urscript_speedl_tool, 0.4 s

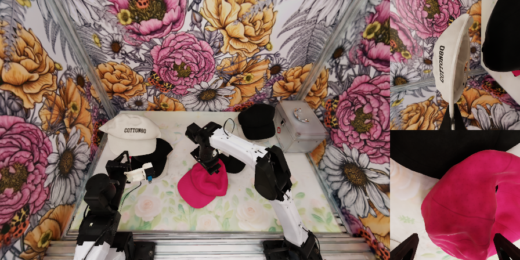R 46 717 386, -2 100 -1, 64 1 -77, 93. L -251 534 334, -3 11 99, -13 99 -11, 3. Camera 795, 0 76 64, 100 0 0

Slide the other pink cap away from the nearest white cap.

speedl(in_tool([-0.001, 0.001, 0.024, 0.00, 0.00, 0.00]), a=5) # right
rq_move(1) # right
speedl(in_tool([0.000, 0.000, 0.000, 0.00, 0.00, 0.00]), a=5) # left
rq_move(255) # left
